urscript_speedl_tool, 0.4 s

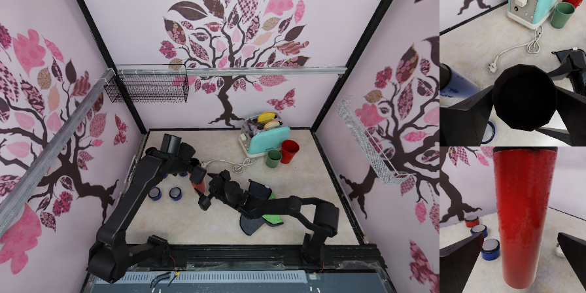R -85 708 376, -79 18 59, 59 -1 80, 86. L -118 617 404, 38 77 51, 81 -1 -59, 59. Camera 881, -1 77 63, 100 1 0

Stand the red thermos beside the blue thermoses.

speedl(in_tool([0.000, 0.001, -0.010, 0.00, 0.00, 0.00]), a=5) # right
rq_move(0) # right
speedl(in_tool([0.000, 0.000, 0.000, 0.00, 0.00, 0.00]), a=5) # left
rq_move(124) # left
